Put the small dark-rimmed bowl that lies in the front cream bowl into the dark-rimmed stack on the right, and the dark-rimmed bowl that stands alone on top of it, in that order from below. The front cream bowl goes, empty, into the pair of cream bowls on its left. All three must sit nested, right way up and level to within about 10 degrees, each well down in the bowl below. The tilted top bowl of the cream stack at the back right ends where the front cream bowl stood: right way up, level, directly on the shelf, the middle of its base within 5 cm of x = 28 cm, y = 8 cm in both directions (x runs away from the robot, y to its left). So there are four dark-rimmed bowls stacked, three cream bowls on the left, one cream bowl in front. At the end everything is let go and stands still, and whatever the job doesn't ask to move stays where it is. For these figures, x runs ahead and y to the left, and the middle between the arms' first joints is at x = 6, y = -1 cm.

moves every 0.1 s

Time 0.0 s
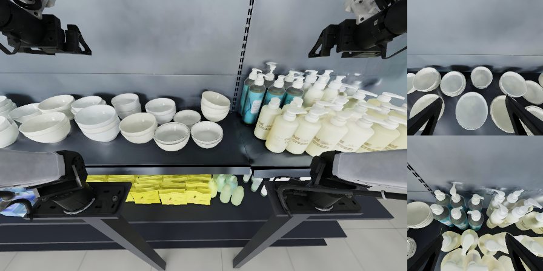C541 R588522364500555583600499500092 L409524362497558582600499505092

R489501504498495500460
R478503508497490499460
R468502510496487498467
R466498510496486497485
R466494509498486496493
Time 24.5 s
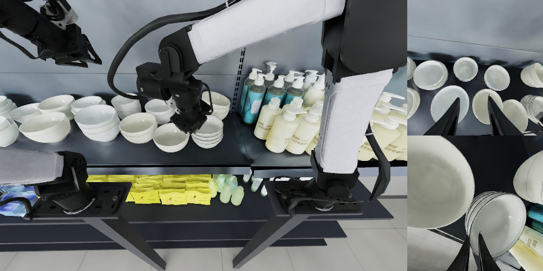C541 R494573341510591540568464565019 L421532363511568572598481504039

R501503499500500498517 L520524496488496489500
R501505498 L520527495486494489500
R500505498 L525528492484494488500
R499494498497500499500 L530533489481494488500
R498483498496499499500 L530534487480492489500
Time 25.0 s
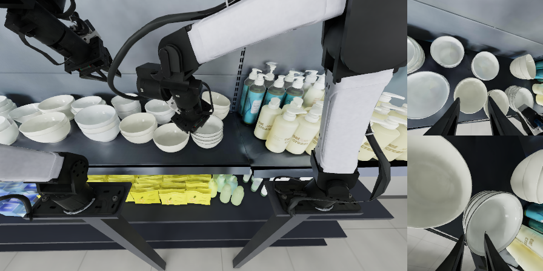C541 R496571341512591541566462565028 L433541361521579558594467510039

R496475511492497502500 L529533484480491491500
R495473523488496505500 L527532482480490492500
R502480532486494506510 L525532480480489494500
R505486534485492506510 L523531479479489496500
R507490531485489507505 L522530476480489498500
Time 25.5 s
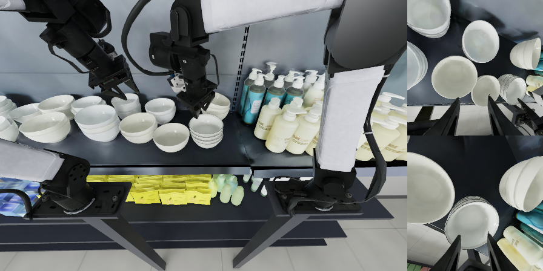C541 R498562352507595530566473570037 L446551353526589537590464525039

R505489530486487509500 L520529476480488499500
R507489530487487510500 L518528473481488501500
R508487530488486511500 L516528473482488503500
R508487529490486512500 L513528473483488505500
R506489526492486512500 L509526476485488506500
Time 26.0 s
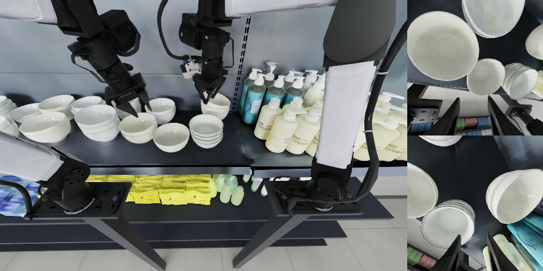C541 R506558366495598519560488579037 L456560343523596518587472540039

R503492520494488511500 L505523480488489506500
R499496516495489510500 L503521485492491506500
R496500513497491509500 L501520488494493506500
R494502513498493508500 L499520491495494505500
R495503510497495507500 L499517494496495504500
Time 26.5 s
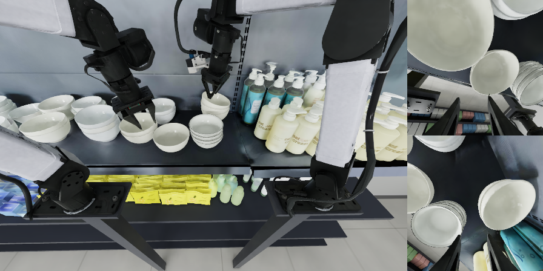C541 R509557373487598516552494585037 L458567338517598509585480549039

R497505508497496506500 L499515495497496504500
R497506508497497505500 L500514495498497504500
R498508507496497505500 L499514496498498504500
R499509507496497504500 L499514496498498504500
R499510506496498504500 L499513497498498504500
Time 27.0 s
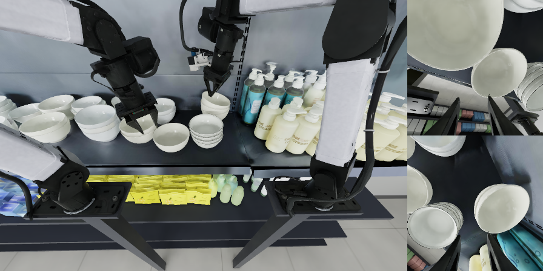C541 R509556376482597516550494586037 L459570336515599507585483551039

R498510503495498503500 L498510497499498503500
R497511501495499503500 L497507498499498503500
R497510500495499502500 L497506499
R497511500495500502500 L497505499
R497510500495500502500 L497505499
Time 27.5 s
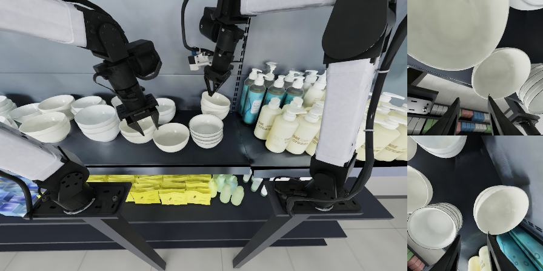C541 R509557376480597515549496587037 L459571336514599506584485552039

R498510500496500501500 L497505499
R498508500497500501500 L498504499
R498504500 L499502500
hold
hold
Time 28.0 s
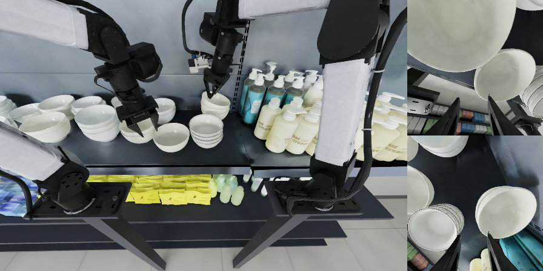C541 R508559376479597512549500587037 L459572335512599506584487553039

hold
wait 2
R499511505 L502510502503500501500
R498522509 L503521504506499502500
R499530508 L502527503506499503500
R499532505 L500527502505498504500
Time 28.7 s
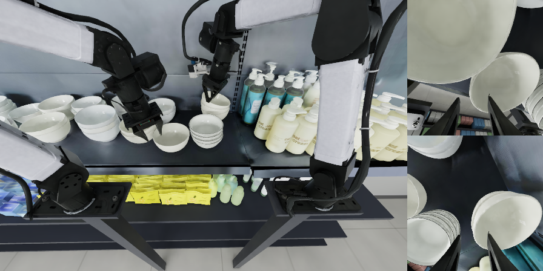C541 R507566379479597513550499587037 L461579337512598513584483551039

R499523503 L499521502503498504500
R499516502 L499516501501498503500
R500508501 L499508501
R500504500 L499504500
L499501500
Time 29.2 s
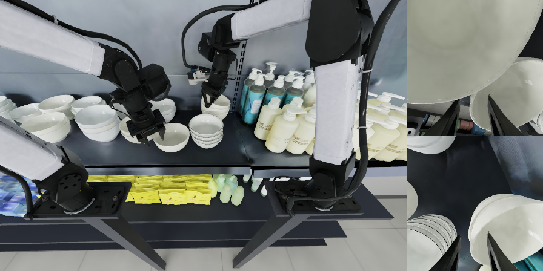C541 R507571380479597512550499587037 L461584337509599514584484552039

hold
hold
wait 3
R500500499500500499463 L500500500500500500462
R500500500500500500463 L500500500500500500462
R500500500500500500487 L500500500500500500486
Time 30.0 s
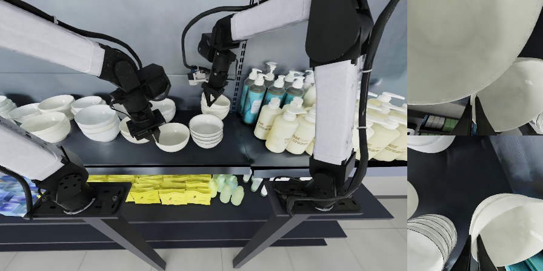C541 R507572380479597512550500587006 L461584338510598515584484552003

R500499500501500500495
R500499500501500500495
R500499500501500499495
R499496502 L498496495
R497494505 L497493491
R498486506 L497480491
R497478507 L498468492
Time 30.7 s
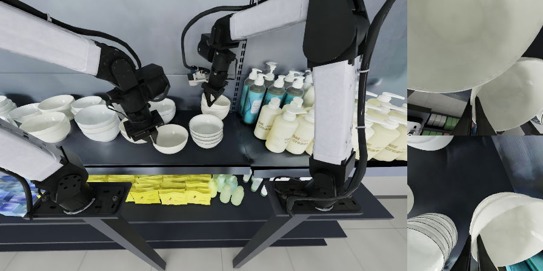C541 R507572380481598510549501587006 L459583334506599511584489553003

R497466508 L502452500502500498499
R495455510504500503495 L510438509506500495499
R495451511505500504495 L515431516509500491499
R494452511506500504495 L514433515509500491499
R496465510506500504495 L511452511507500493499
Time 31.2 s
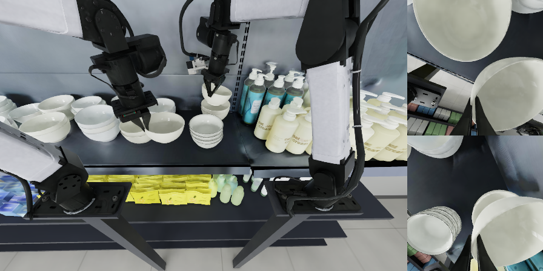C541 R507560380482598509549501587006 L458566333504599509585492553003

R497477509505500503495 L510469509507500493499
R498484507504500502495 L508480507506500494499
R498485507504500502495 L506483506505500495499
R498485507504500503495 L506483506505500495499
R499484506504500503495 L506483506505500495499
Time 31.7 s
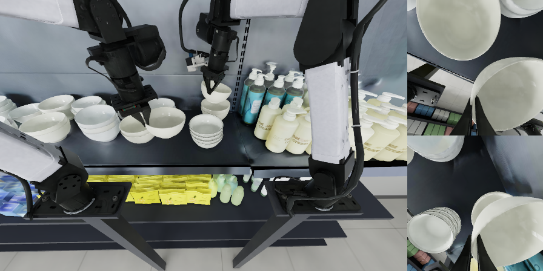C541 R507558381481598510549501587006 L459563334505599511584490552003

R499486505504500502495 L505484505504500495499
R500490503503500501495 L504489503503500496499
R500493501 L502494501
R499494501
R499495501
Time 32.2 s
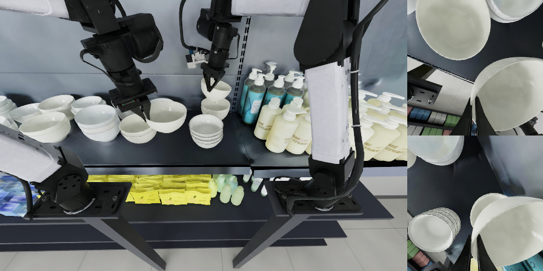C541 R506557382480597511549500587006 L460560335508599515584485552003

R500495501
R500496500
R500496500
R500496500
R500496500
R500497500
R500497500
R500497500
R500497500
R500497501
R501499501
hold
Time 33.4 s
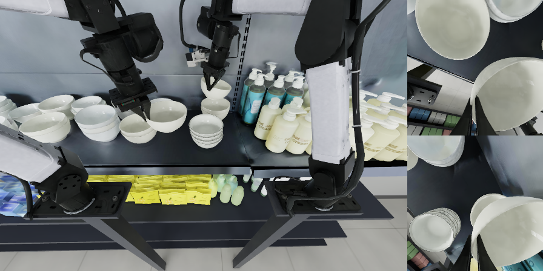C541 R506556382480597511549500587006 L460559335509598515584485552003

hold
L491497504500499500499
L482493507500498500499
L477492510501497500499
L476493511
R493500487500497499495 L477497510501500500499
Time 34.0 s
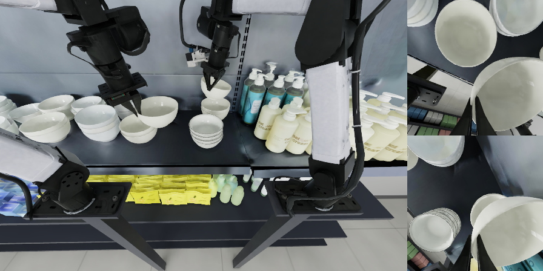C541 R506556382480597512549500587006 L453557338508598516581484557003

R485500474501493497495 L477499509501500500499
R487500475501493497495 L484500505
R485505465498492496495 L486502504
R485510462496492495495 L485504504499501500499
R486512464496493495495 L485504503
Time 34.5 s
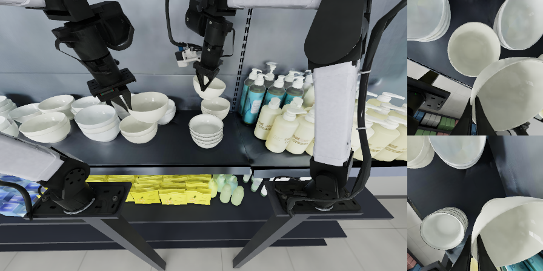C541 R499553373481597515539493592006 L446556341508598518579483558003

R483512460496492495495 L484505503498500500499
R484511458496492494495 L483507503
R487510464497493495495 L485507503
R487511462497493494495 L484511502498501500499
R487511460497494493495 L484514503
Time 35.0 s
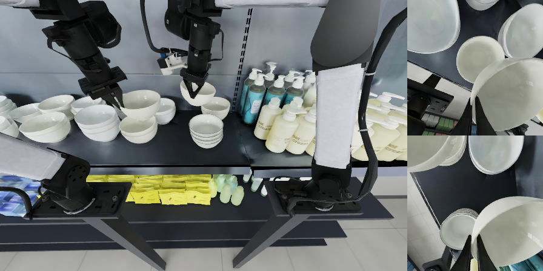C541 R491553360482597515525490596006 L439556344508598519577482561003

R490512464496495493495 L485515502498500500499
R488512462496494493495 L486525501498500500499
R487511462497494493495 L485533501497499499499
R489511467497495493495 L486533499496499499499
R485512466498494494495 L491534496496500500499
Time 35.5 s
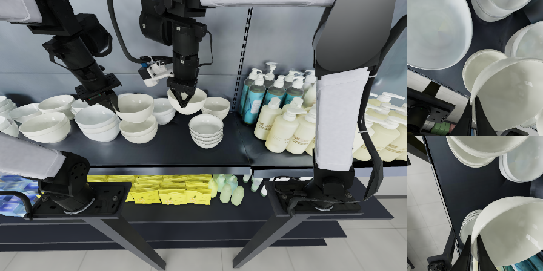C541 R484553345485598514512488599006 L432562347507598520575481563003

R482513466498494493495 L495537496497501499499
R484516469498495493495 L497536494496501499499
R483527469498494492495 L497530492495501499499
R484539470498494490495 L499525492496501499499
R484545471498493489495 L500523493496501499499
